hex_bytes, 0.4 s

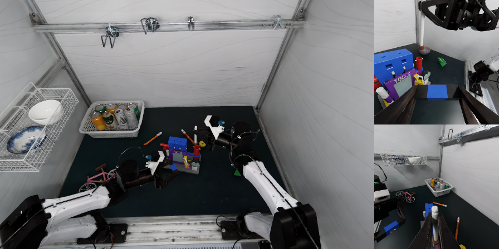R 38 569 450, -89 4 45, 45 -6 89, 9. L -66 684 340, 90 17 39, 42 -19 -89, 72. Camera 879, 0 76 65, 100 1 0

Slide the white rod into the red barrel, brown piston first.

69B84F8067D47C5873FFF5F387CA37A386038B3502
